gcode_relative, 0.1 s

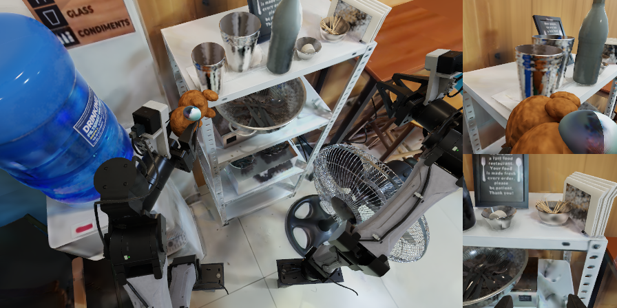R 315 -308 37, 91 41 -9, 41 -91 0, 42. L 230 131 56, 90 -42 4, -43 -90 3, 45. Camera -83 47 458, 50 0 -87, -5 -100 -2

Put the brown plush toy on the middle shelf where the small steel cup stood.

T1 G91 G1 X0.0 Y0.0 Z0.0 A0.0 B0.0 C0.0 S42.3
T2 G91 G1 X-1.3 Y-13.5 Z-4.9 A0.1 B0.3 C-1.0 S42.8
